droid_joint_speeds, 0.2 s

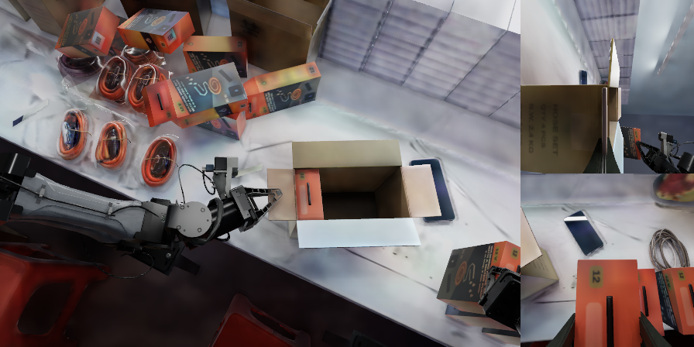R joints -11 46 65 -70 -4 -8, 201 -346 254, 64 -5 -77, -3 -100 3, 51. L joints -70 59 14 37 -32 -91, 193 55 179, 79 -60 -12, 6 -12 99, 2. Camera 2 -2 805, 32 15 -93, 43 -90 0

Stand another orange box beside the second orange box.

[0.01, -0.14, -0.37, 0.22, 0.00, 0.00, 0.90, 0.00, 0.00, 0.00, 0.00, 0.00, 0.00, 1.00]
